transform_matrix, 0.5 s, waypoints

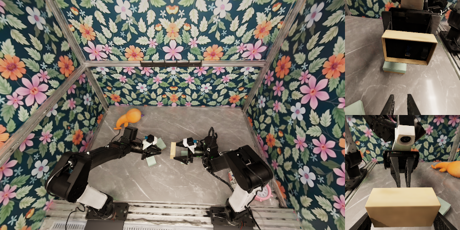R 261 -34 156, 4 100 -5, 100 -4 -2, 75. L 266 62 137, 3 -93 -37, -100 -6 7, 18. Camera -103 -46 853, 67 5 -74, 4 -100 -3
right matrix: 0.022 0.999 0.037 0.261 0.046 -0.038 0.998 -0.034 0.999 -0.021 -0.047 0.156; gripper: 0.075
left matrix: 0.090 -0.996 0.029 0.266 -0.368 -0.060 -0.928 0.062 0.926 0.073 -0.371 0.137; gripper: 0.018

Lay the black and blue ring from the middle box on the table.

right matrix: 0.023 0.999 0.037 0.261 0.046 -0.038 0.998 -0.034 0.999 -0.022 -0.047 0.155; gripper: 0.072
left matrix: 0.010 -0.999 -0.045 0.264 -0.116 0.043 -0.992 0.033 0.993 0.015 -0.116 0.167; gripper: 0.016
